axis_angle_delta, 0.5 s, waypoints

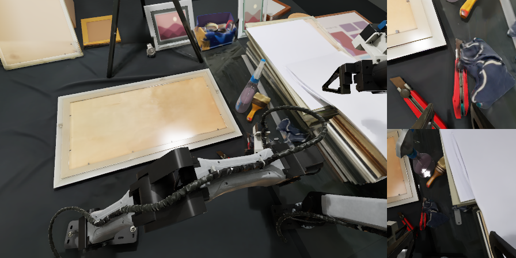R 279 -350 312, 44 2 -90, 1 -100 -2, 93. L 191 -173 81, 54 -12 -83, -7 -99 9, 46. Camera -2 71 635, 48 -8 -88, -7 -100 5

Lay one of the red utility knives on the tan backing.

left position: -0.2 -1.6 -1.4; rotation: 0.79 -0.50 0.34 2.7; gripper: 4.5
